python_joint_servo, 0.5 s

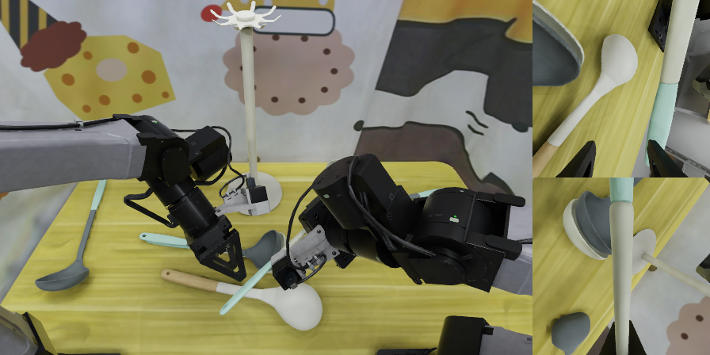R joints 54 58 40 -31 18 -87, 205 -104 148, 60 33 -73, 48 57 66, 6. L joints -43 96 67 -59 46 13, 135 23 122, -48 -53 -70, -64 -34 69, 49. Camera -55 -26 552, 67 -1 -75, -1 -100 0
right.servo_j([0.942, 1.015, 0.705, -0.543, 0.312, -1.514])
right.gripper.move(0.006)
left.servo_j([-0.755, 1.668, 1.166, -1.034, 0.810, 0.221])
left.gripper.move(0.049)

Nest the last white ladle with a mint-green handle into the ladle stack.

right.servo_j([0.933, 1.037, 0.711, -0.514, 0.355, -1.506])
right.gripper.move(0.000)
left.servo_j([-0.801, 1.629, 1.116, -0.954, 0.835, 0.170])
left.gripper.move(0.050)
